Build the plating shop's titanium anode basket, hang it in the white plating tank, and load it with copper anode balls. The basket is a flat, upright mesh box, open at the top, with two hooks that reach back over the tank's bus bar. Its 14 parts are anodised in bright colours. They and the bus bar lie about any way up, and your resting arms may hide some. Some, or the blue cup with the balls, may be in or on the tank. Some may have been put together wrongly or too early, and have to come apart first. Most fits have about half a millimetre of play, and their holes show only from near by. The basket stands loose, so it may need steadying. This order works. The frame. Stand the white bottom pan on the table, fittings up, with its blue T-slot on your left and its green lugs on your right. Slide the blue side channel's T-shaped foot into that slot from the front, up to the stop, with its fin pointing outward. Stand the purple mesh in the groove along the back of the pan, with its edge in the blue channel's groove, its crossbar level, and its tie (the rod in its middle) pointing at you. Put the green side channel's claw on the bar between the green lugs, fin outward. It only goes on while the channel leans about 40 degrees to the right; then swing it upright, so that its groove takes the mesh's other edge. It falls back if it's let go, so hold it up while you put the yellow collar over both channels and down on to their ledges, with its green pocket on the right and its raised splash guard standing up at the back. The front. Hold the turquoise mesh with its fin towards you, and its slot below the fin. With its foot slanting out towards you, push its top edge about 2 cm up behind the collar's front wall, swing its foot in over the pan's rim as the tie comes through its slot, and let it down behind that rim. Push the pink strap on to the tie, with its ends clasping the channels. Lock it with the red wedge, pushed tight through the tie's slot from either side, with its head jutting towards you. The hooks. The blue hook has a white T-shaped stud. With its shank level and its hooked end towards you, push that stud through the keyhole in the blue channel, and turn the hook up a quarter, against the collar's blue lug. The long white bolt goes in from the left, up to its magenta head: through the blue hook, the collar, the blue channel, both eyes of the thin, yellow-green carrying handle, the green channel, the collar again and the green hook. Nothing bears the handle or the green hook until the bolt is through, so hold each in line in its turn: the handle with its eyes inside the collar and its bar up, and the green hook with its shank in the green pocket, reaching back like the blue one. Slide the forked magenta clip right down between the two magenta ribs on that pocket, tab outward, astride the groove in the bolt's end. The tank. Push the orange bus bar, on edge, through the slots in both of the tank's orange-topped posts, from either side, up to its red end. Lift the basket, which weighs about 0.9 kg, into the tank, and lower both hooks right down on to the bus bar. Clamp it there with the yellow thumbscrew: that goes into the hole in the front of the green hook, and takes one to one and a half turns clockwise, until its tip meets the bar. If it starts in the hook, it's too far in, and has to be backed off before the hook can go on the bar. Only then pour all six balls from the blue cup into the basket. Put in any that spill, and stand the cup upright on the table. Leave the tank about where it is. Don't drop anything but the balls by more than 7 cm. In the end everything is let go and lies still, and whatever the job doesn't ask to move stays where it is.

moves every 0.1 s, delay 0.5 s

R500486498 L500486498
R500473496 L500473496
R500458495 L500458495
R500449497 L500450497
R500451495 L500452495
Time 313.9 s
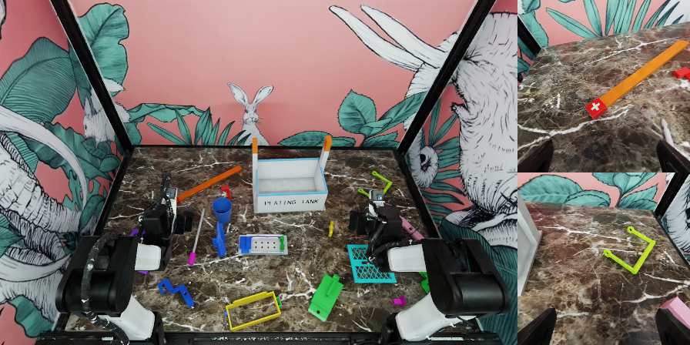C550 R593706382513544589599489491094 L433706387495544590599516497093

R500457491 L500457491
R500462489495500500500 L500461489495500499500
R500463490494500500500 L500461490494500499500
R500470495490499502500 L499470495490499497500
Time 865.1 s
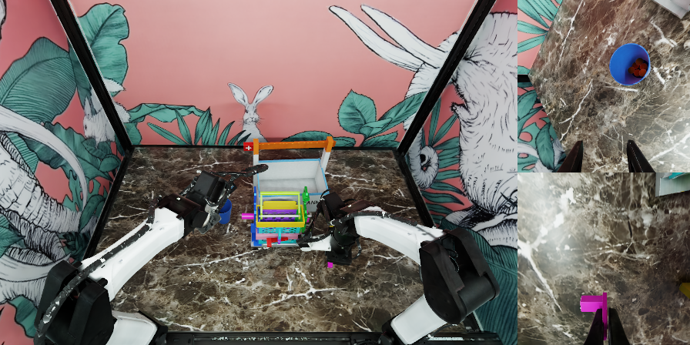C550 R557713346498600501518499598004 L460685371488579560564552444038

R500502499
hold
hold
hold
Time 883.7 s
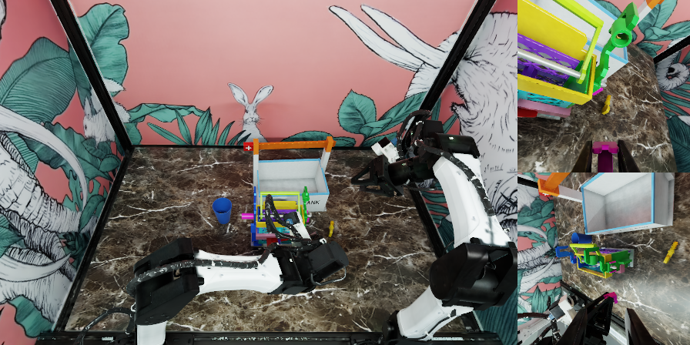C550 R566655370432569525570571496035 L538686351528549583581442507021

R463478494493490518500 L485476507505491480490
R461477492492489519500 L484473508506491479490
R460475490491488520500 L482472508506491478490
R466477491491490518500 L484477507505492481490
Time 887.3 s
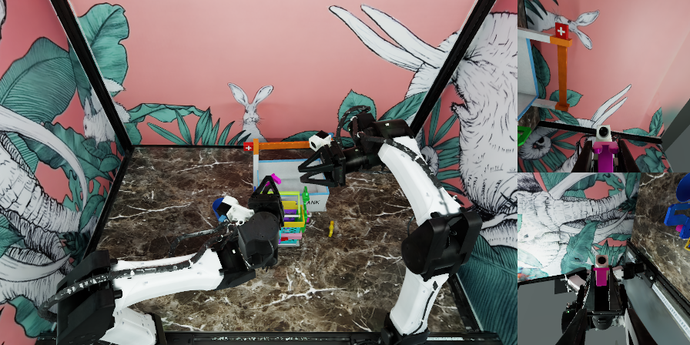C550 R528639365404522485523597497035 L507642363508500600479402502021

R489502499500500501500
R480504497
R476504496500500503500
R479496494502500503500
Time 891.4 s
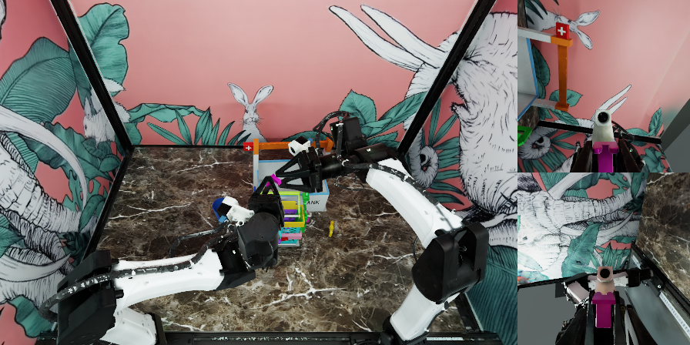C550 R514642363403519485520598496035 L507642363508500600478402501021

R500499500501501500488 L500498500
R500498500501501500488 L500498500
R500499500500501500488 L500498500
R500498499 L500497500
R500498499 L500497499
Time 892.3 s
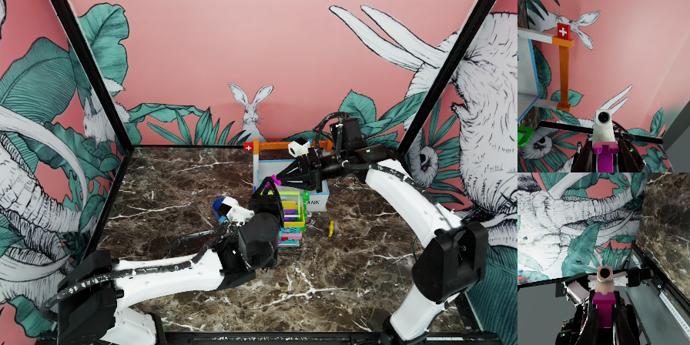C550 R514642363403519484520598496013 L507643363508500600479402502021

R500498499 L499497500
L499498500
L499498500
hold
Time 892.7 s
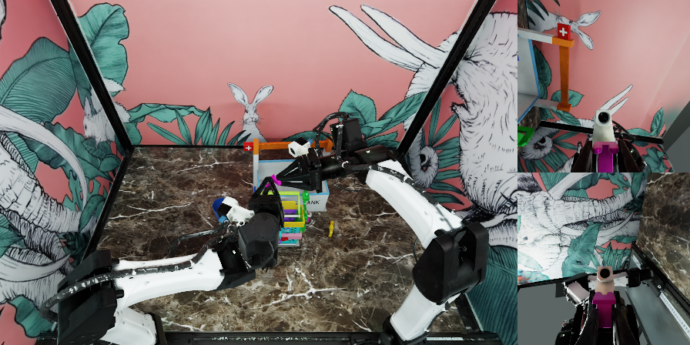C550 R514642363403519485520598496013 L507643364508500600479402502021

hold
hold
hold
hold
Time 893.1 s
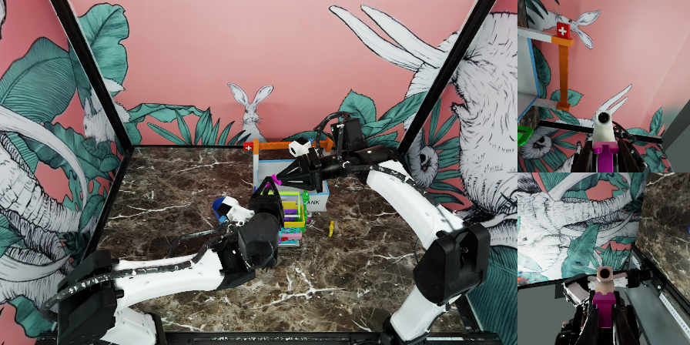C550 R515642363403520486520598496013 L507642364508500600479402502021

hold
L500499500500500500515
L500499500500500500515
L500499500500500500512
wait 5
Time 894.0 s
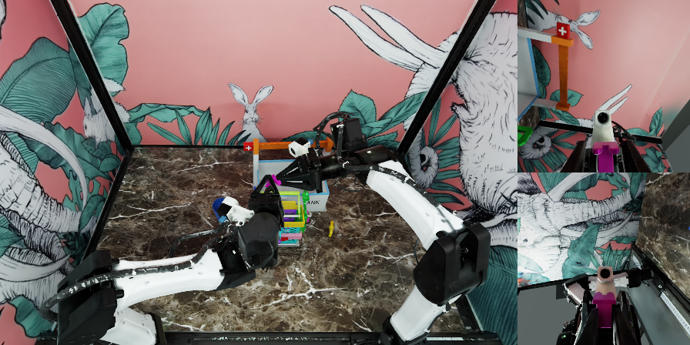C550 R514642363403520486521598495013 L507642364508500600478402502034

L499499491
L498499483
L497499479
L497503484
L496509488
L496512489499499503500
L497511488
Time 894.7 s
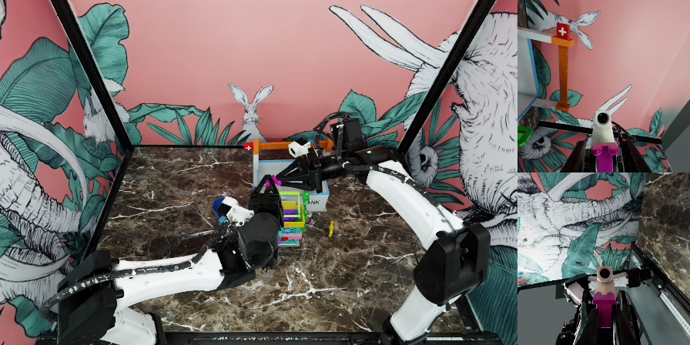C550 R514642363403520486521598495013 L507642363508500600478402501035

L497508488
L497508489
L497509489
L498510489
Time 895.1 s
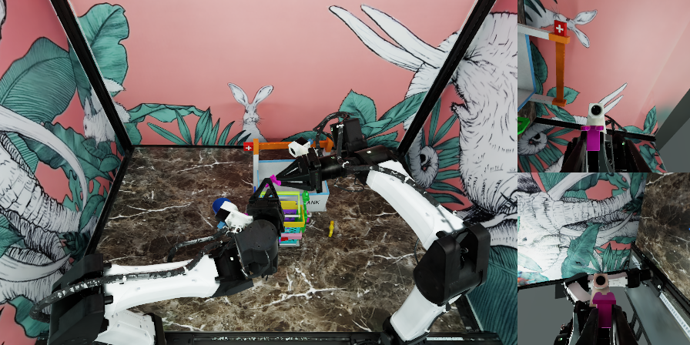C550 R514642363403520486520598496013 L507640358508499600476403501035

L498509492
L498509495
L499510497
L499510497
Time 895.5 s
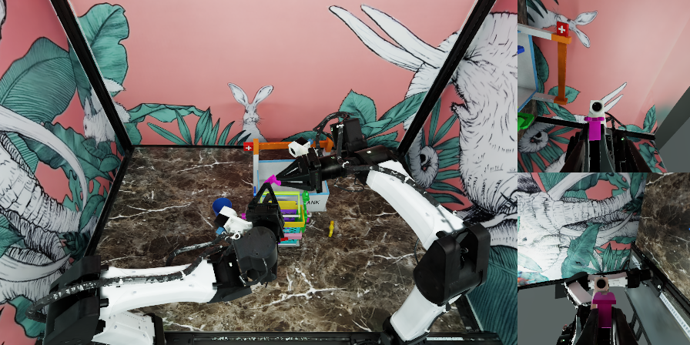C550 R514642363403520486520598496013 L506640355508498600476403500035

L500510497
L500510497499501503500
L500508498
L500504499
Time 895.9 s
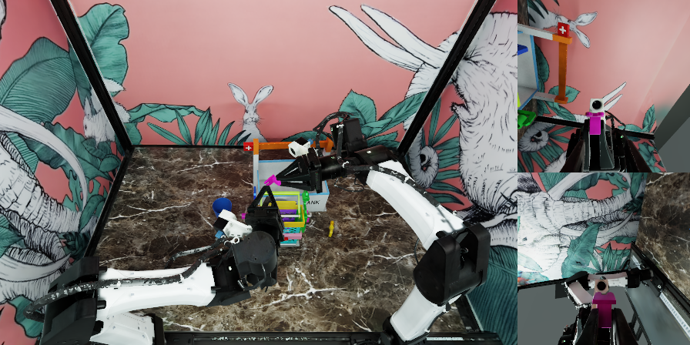C550 R514642363403519485520598496013 L506639353508498600476403500035

L500502500
hold
hold
L501502500
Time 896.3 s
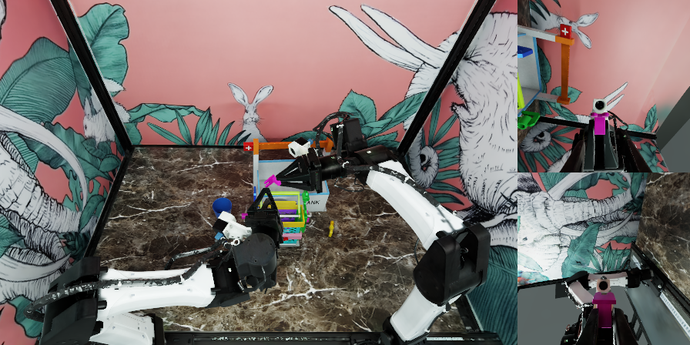C550 R514642363403519485520598496013 L506641353508499600477403501035

hold
hold
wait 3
R508511503508501497490 L498501502499500502500
R516522506515502494490 L495503504498501505500
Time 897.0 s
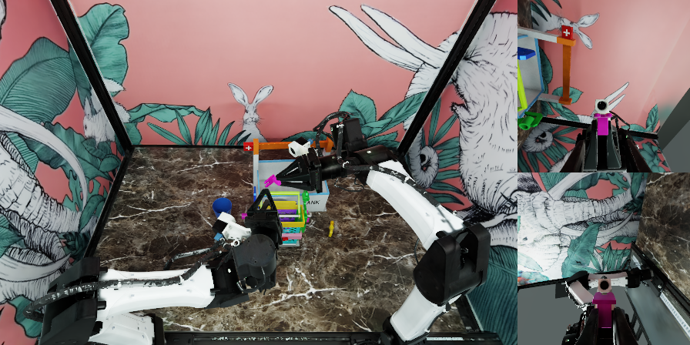C550 R514642363403519485520598496013 L506642352508499600478402501035

R522532506521502491490 L493503507498501507500
R527539507524502489490 L492504508498501508500
R529543502525499487490 L493505510497501510500
R530547497525497485490 L494507509497502511500
R532547491524494484490 L494507509497502511500
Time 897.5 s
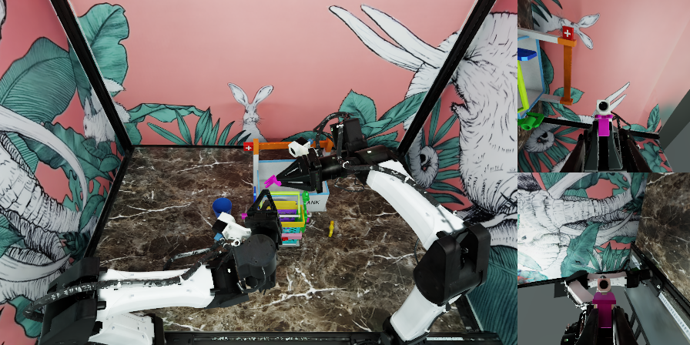C550 R515642363403520485520598499013 L505642352508500600480402502035

R533547487523492484490 L494505509497502510500
R534544482522489484490 L493504509497502510500
R535542478521487484490 L493504509497502511500
R535537473520484485490 L493503509498502511500
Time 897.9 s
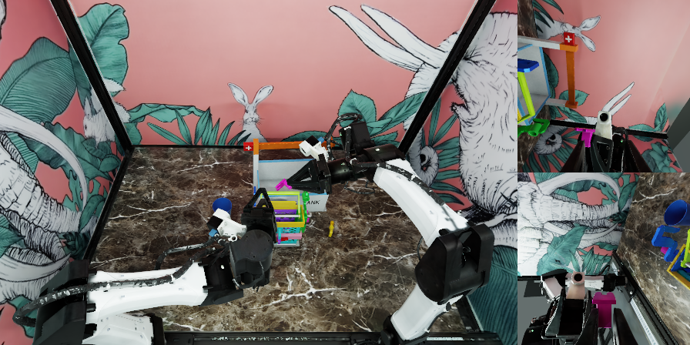C550 R523649365405529492527594521013 L503643354509503600487401504035

R535534470519482486490 L493502509498502511500
R533531467518479487490 L493502509498502512500
R532529465516478488490 L492503509497502512500
R527525470515477488490 L491502510497502513500
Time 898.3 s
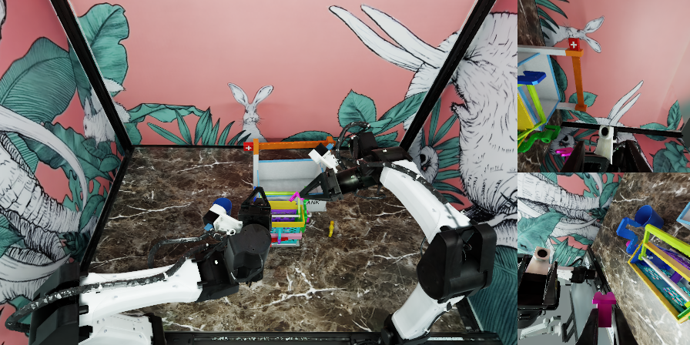C550 R532660364410542494536582544013 L501645356511507599496400508035

R523522476515478488490 L490501511497502513500
R517518487516479487490 L489501512497502514500
R513516497516481487490 L488500513496503516500
R510513507517483486490 L486500515496503519500
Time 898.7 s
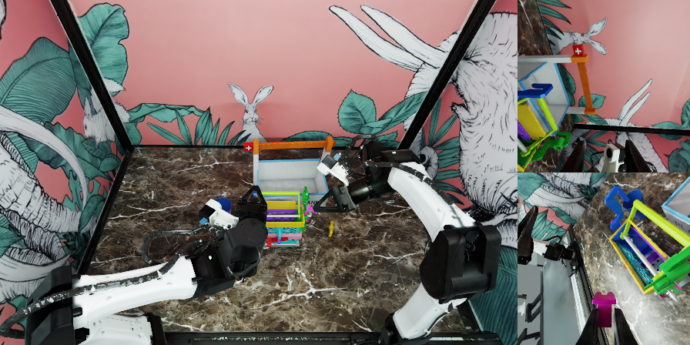C550 R541667359416553491535567566013 L498647359511511599506401511035

R508515513516484486490 L485500517495504521500
R506518515515485485490 L483501518495505523500
R506519518515486484490 L483502519494506524500
R506517520515486484490 L482502519494506525500
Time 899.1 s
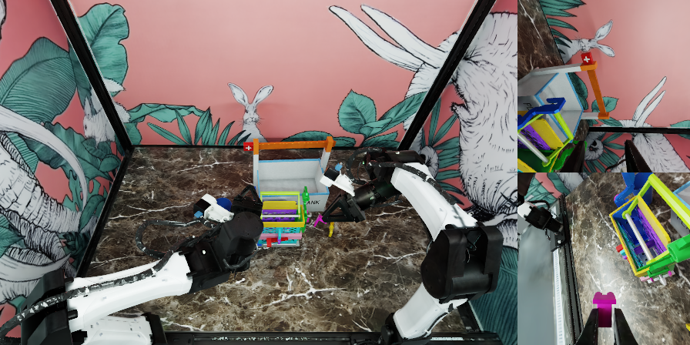C550 R546670355423563487526548584013 L494651361511518598520403515035

R506515523516486484490 L483502518494506525500
R503517521514488486490 L484503519494507526500
R502520518511490487490 L484505519493507527500
R500521511507493489490 L484506520493506527500
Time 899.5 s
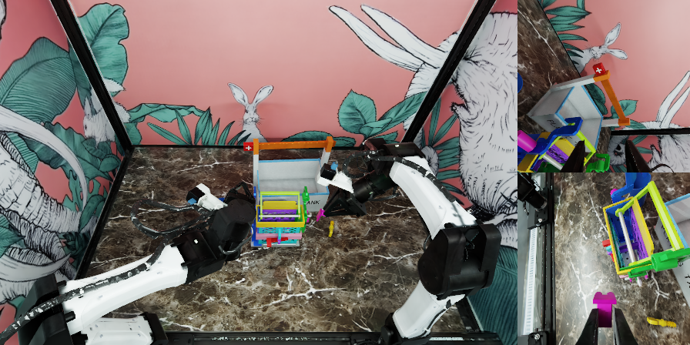C550 R547670360432572491516527595013 L488654367508526596539411521035

R500520508504495491490 L486505519494506525500
R500518505501497493490 L490502516496505520500
R501518502499499494490 L492500514497505516500
R501519500497500494490 L493497513498504514500
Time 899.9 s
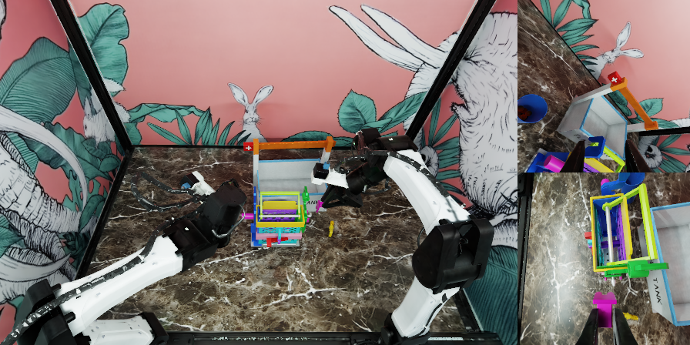C550 R547671367440580498506507600013 L481657372504535593560424526035

R501519499497500495490 L493496513499503512500
R501519497496500495490 L494495513499503511500
R501520496495500495490 L494495512499502509500
R501520495495500495490 L496493511500501507500
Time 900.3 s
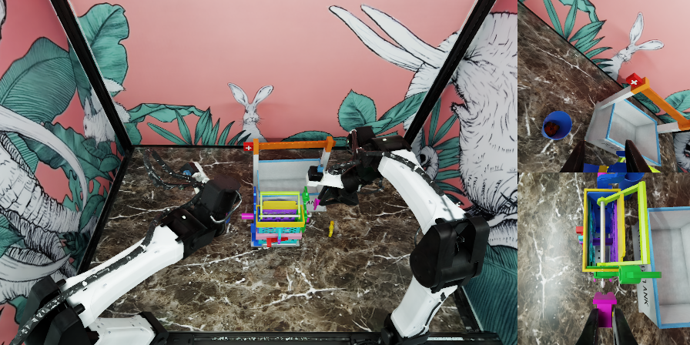C550 R546672370444583501501499600013 L476661376500543590577442528035

R500522495494500495490 L498492510501501504500
R499524495494501495490 L500491508502501502500
R500523496494501495490 L500490508
R501522496494501495490 L500490508
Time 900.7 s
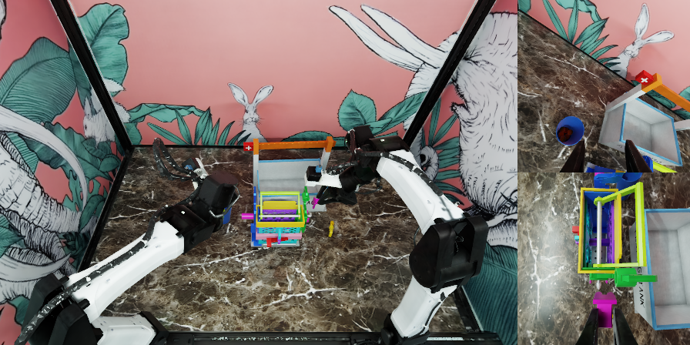C550 R545673371445583503500497600013 L473663378497547588584453527035

R503519496494502496490 L500490508
R503519496494502496490 L500491507
R503519495494502495490 L500494505
R503518495494502495490 L501496503
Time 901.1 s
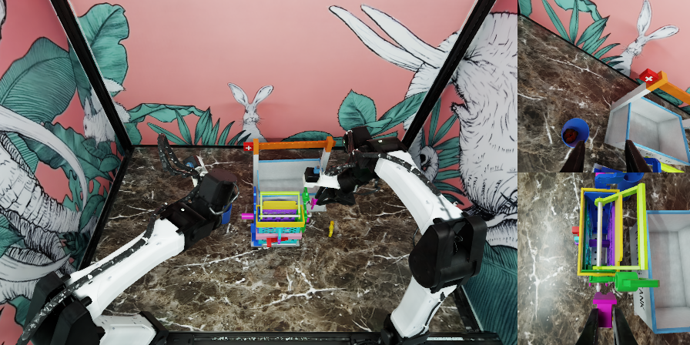C550 R544674371445583502499496600013 L473663379497548588586457527035

R503515495495501496490 L501497502
R503510497496501497490 L501497501
R502505498 L500497501
hold
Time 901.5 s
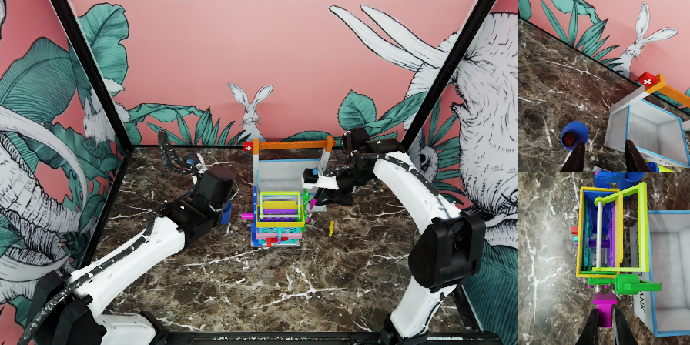C550 R543675371445584502499496600013 L472662380496547588586457526035

hold
hold
hold
hold
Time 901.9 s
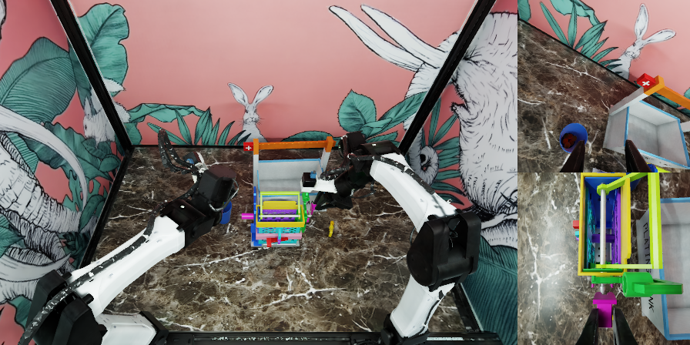C550 R544679370448585499500501600013 L472661380497546588586457526035

hold
hold
hold
hold
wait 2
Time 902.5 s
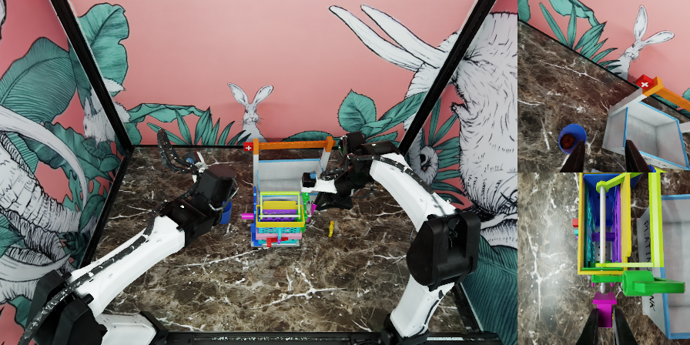C550 R544679370449586499500501600013 L472661381497546589586456526035

R497499501
R494499501500500501490
R491498501499500502490
R493498502
R496498503
R497496503
R497495503
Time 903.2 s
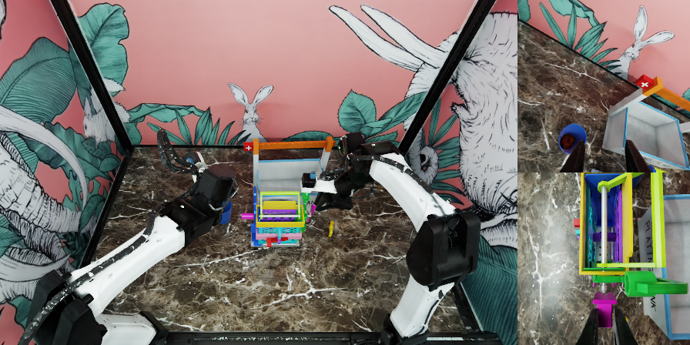C550 R544679370449586498500502600013 L472661381497546589586456526035

R497495503
R497495503
R498495503
R498496503
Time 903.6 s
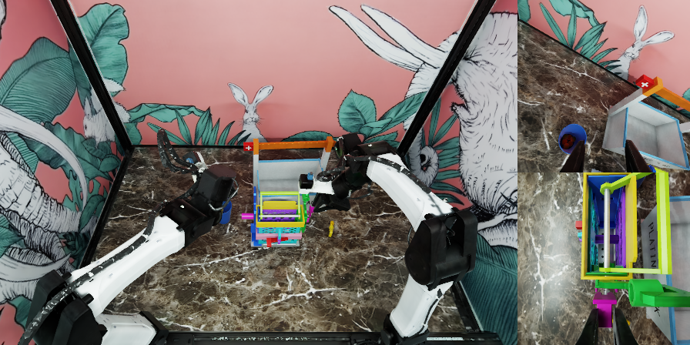C550 R543680369449586497499503600013 L472661381497546589586456526035

R498498502
hold
hold
hold
hold
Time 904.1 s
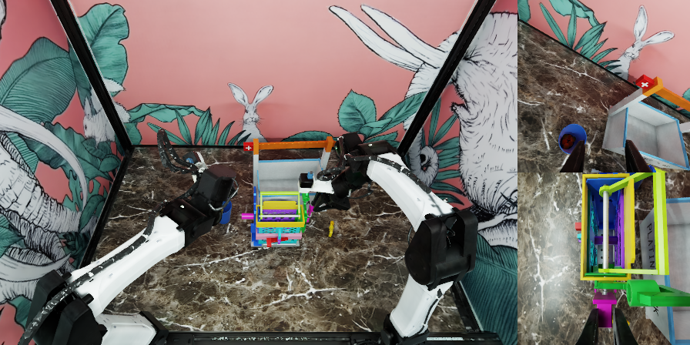C550 R542679370448585497500503600013 L472661381497546589586456526035

hold
R501502501
R501505501
R501507501
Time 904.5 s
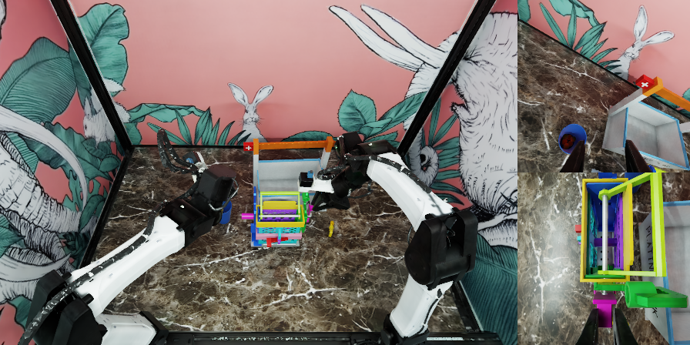C550 R542679370447585497500503600013 L472661381497546589586456526035

R501510500
R501512498
R501514498
R501513498
R500500500500500500490
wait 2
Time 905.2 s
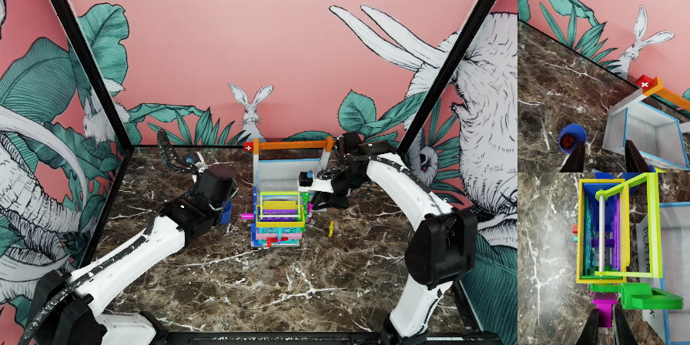C550 R542679371447585499500502600013 L472661381497546589586456526035

hold
R500500498499500497490
R500500497498499495490
R501501497498499495490
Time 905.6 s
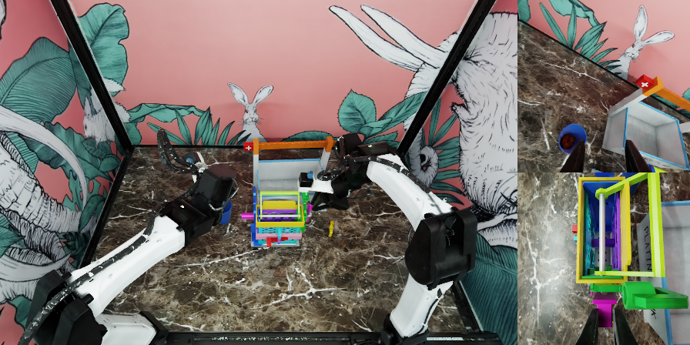C550 R542680371446584498500502600013 L472661381497546589586456526035

R501502496498499496490
R502502496498500497490
R502502496498500497490
R502502496
R502502497
R502502498
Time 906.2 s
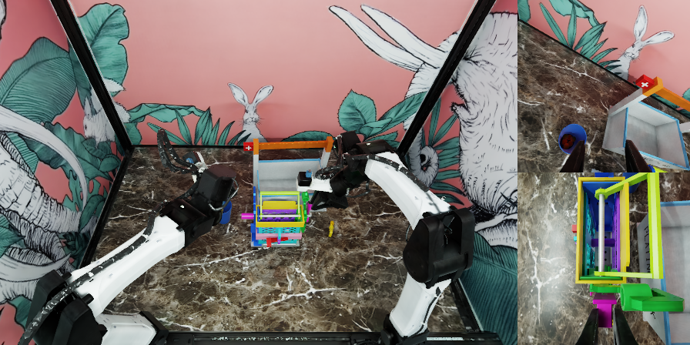C550 R541679371448585498500503600013 L472661381497546589586456526035

R502501500
R501501500
hold
hold
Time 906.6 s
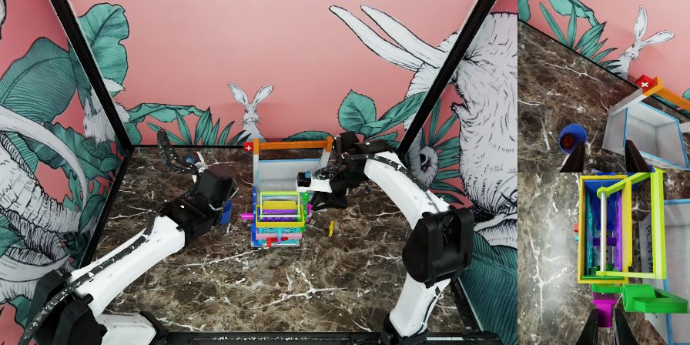C550 R541680370449586497500504600013 L472661381497546589586456526035

hold
R500501501501500501490
R500503500
R500504500501500502490
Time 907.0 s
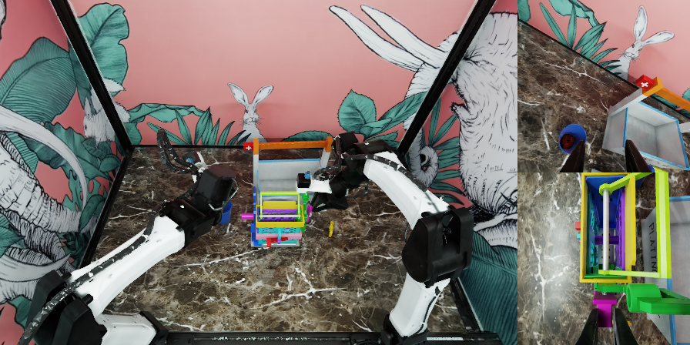C550 R542680370450587496500505600013 L472661381497546589586456526035

R500506499
R500505499501500503490
R500504500502500504490
R500501499502500504490
R499498499502500504490
R499495499502500504490
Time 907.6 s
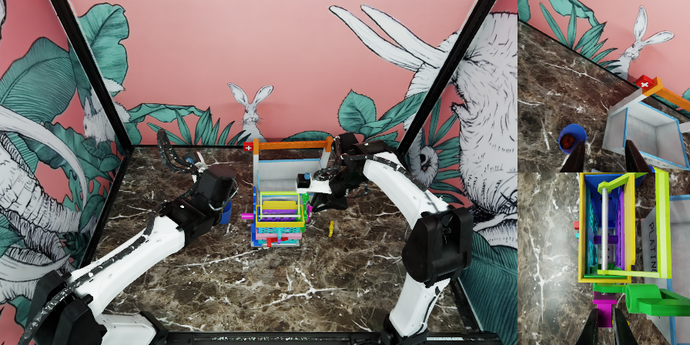C550 R542681370450587496500505600013 L472661381497546589586456526035

R499494498502500503490
R499494498502500503490
R499494498502500504490
R499493498502500503490
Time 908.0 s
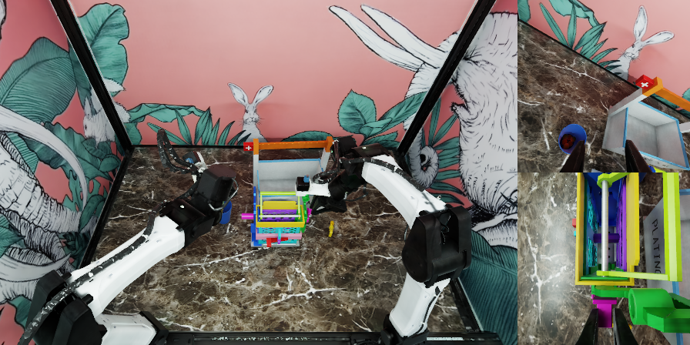C550 R542684370450587496500505600013 L472661381497546589586456526035

R499493499501499503490
R499495499
R499498499
hold
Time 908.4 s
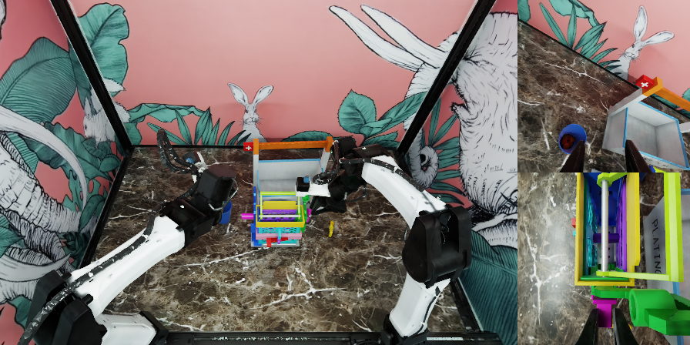C550 R542684370450587496500505600013 L472661381497546589586456526035

hold
hold
R500501500500500499490
R500504500500501498490
